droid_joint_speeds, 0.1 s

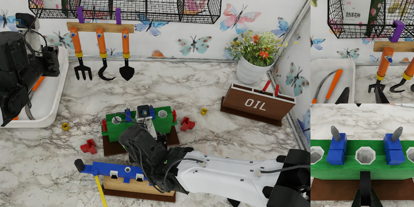R joints 52 103 56 -1 31 29, 333 -15 86, 77 14 -62, 18 -98 0, 14. L joints -9 93 67 8 -6 -3, 499 244 260, 95 -4 -30, -4 -100 1, 38. Camera 1 -4 698, 59 -7 -80, -3 -100 6

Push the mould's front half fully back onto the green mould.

[-0.02, 0.01, 0.02, 0.01, -0.01, -0.02, 0.69, 0.20, -0.19, -0.50, 0.15, 0.82, 0.38, 0.60]
